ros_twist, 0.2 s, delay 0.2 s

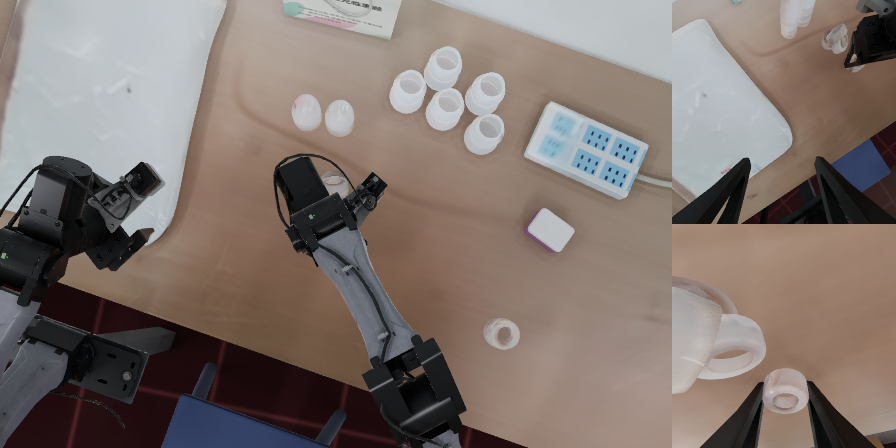R 291 1 18, -1 -4 -100, -37 -93 4, 44. L 230 266 168, 39 -26 -89, -53 -85 1, 69. Camera 208 -39 1412, 8 3 -100, 33 -94 0

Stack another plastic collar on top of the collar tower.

right_twist: {linear: {x: -0.019, y: -0.146, z: 0.067}, angular: {x: 0.04, y: -0.01, z: 0.29}}
right_gripper: {position: 0.033}
left_twist: {linear: {x: 0.000, y: 0.000, z: 0.000}, angular: {x: 0.00, y: 0.00, z: 0.00}}
left_gripper: {position: 0.070}
